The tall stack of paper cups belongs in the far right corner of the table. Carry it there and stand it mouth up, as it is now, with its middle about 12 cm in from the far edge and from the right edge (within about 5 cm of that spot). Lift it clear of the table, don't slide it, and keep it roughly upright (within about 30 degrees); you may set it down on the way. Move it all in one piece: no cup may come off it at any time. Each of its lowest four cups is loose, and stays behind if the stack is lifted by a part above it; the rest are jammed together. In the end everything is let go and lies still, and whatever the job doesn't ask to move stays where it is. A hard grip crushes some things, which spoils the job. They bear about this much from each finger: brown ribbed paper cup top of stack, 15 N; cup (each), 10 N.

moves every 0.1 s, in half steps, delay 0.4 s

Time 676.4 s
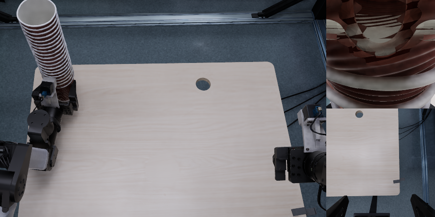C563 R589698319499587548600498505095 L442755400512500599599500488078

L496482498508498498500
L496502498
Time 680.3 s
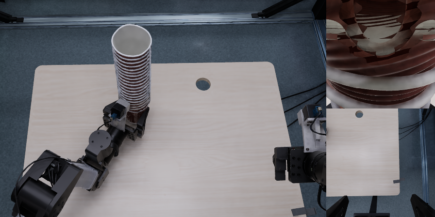C563 R589698319499587548600498505095 L498755381548498588588499452078

L506516504
L506516504
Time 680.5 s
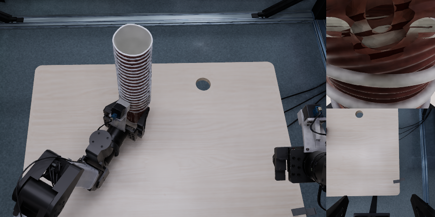C563 R589698319499587548600498505095 L498755382548497588588499452078

L506516502
L504516500
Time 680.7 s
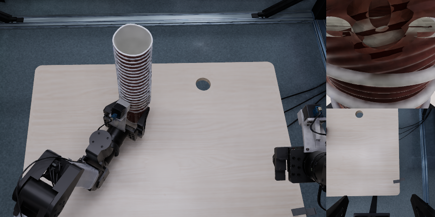C563 R589698319499587548600498505095 L498755382548497588588499452078

L502516500496502504500
L502516500496502504500
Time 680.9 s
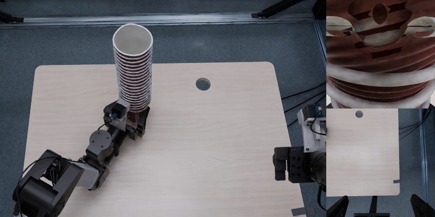C563 R589698319499587548600498505095 L499755382548497588588499452078

L502516498496502504500
L504514498494502504500
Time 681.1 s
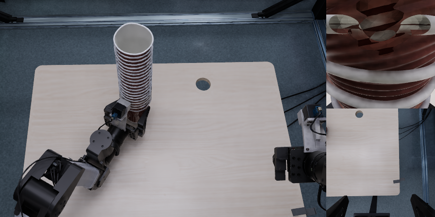C563 R589698319499587548600498505095 L499755382548496588588499452078

L502514498494500504500
L502514498
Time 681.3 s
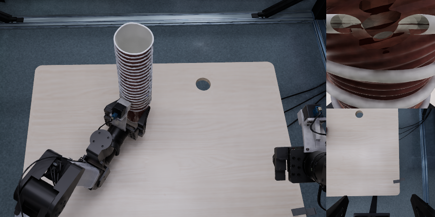C563 R589698319499587548600498505095 L499755382548496588588499452078

L500514500
L498514500
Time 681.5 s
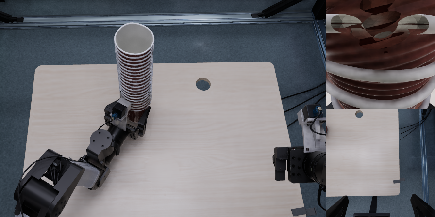C563 R589698319499587548600498505095 L499755382548496587588500452078

L498514500
L500514500
L500514500
L500514500496500502517
L500514500496500502517
L498508500498500500510
L498496500
L498496500
